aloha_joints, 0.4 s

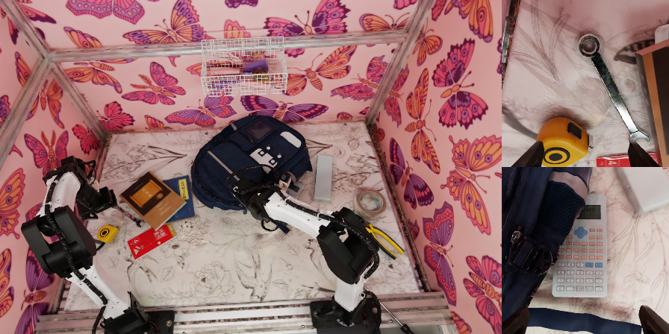R joints 42 104 74 -51 34 75, 328 -131 90, 46 -33 -83, -58 -82 0, 93. L joints 24 114 90 -65 1 -1, 350 452 71, 2 -2 -100, 42 -91 3, 69. Camera -96 -45 983, 54 -1 -84, -5 -100 -3
[0.420, 1.986, 1.564, -1.127, 0.026, -0.020, 0.75, 0.737, 1.823, 1.292, -0.896, 0.589, 1.312, 1.00]

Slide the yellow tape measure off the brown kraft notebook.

[0.457, 1.875, 1.448, -1.119, 0.012, 0.433, 0.75, 0.737, 1.823, 1.292, -0.895, 0.589, 1.312, 1.00]
